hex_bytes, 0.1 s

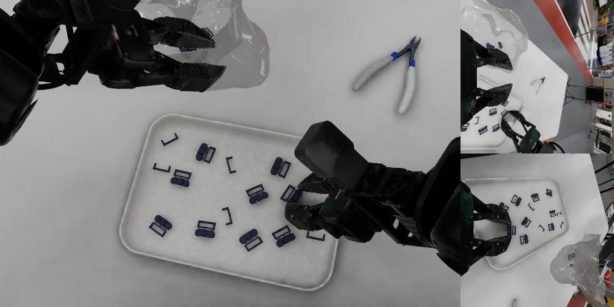R 38 837 268, -48 82 33, 57 0 83, 27. L -71 694 417, 71 65 26, 36 -1 -93, 36. Camera 852, -7 92 37, 100 7 0

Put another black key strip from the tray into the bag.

81B7F97C38007EF807D357AF8B483F77481885A9C9
